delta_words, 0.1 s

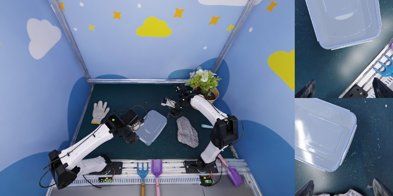R 180 732 465, -45 89 8, 25 4 97, 81. L -74 717 286, 22 96 18, 63 0 -77, 82. Camera 885, 2 78 63, 100 -3 0

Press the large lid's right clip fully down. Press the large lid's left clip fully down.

R right 44 up 10 near 56 tipnear 1 cw 8 tipright 3 open 10 L left 30 down 2 near 2 tipnear 2 cw 5 tipright 2 open 8
